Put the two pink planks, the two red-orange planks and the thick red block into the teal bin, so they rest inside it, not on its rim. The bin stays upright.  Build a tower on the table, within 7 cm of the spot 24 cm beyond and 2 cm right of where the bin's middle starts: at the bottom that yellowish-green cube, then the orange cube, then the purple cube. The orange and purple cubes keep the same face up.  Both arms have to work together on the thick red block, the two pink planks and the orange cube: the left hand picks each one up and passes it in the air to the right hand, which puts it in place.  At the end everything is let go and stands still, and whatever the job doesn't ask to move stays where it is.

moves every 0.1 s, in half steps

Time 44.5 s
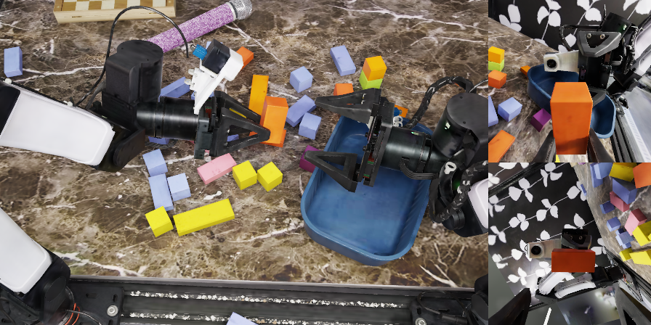C560 R522637343405504531490591459085 L506642345598518499506458409028

R500464498518502509500 L514458499519510487490
R500468496516502507500 L514460499517508487490
R498468496516500507500 L514462499518508489490
R500472496514500507500 L512468501516508489490
R500474496514500505500 L508478500512506493490
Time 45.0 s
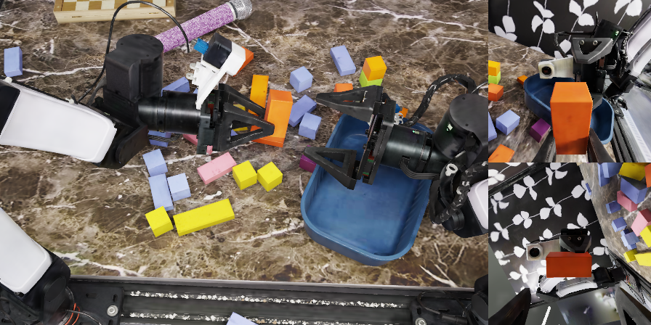C560 R521635343405500531488592463085 L508638345599513496501464407028

R500480498510500506500 L502490500506502496490
R500488498506500504500
R500492500
L500504500
L500506498
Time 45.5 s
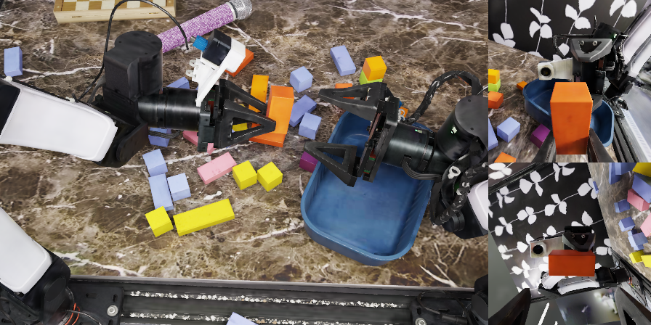C560 R521632343405497531486593467085 L508636345599512496500467406028

R500504500 L500506498
R500504500 L498506500
R500504500 L498506500
R500504500 L498506500
R500504500 L498506500
R500504500 L498506500
R500504500 L498506500
R500504500 L498506500
L498504502
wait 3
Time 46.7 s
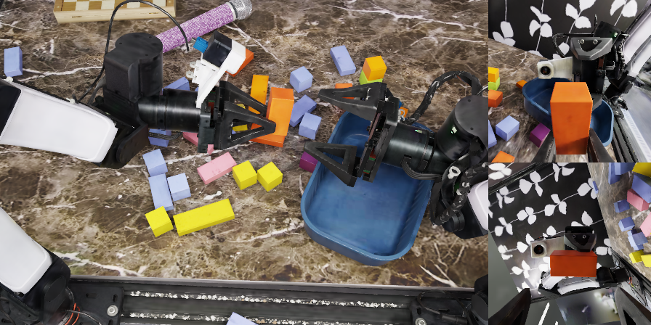C560 R521633343405497531486593467085 L508637345599512496500466406028

R498504508498504498500
R495504518498506498500
R477500525
R459494530
R451488528506502500500
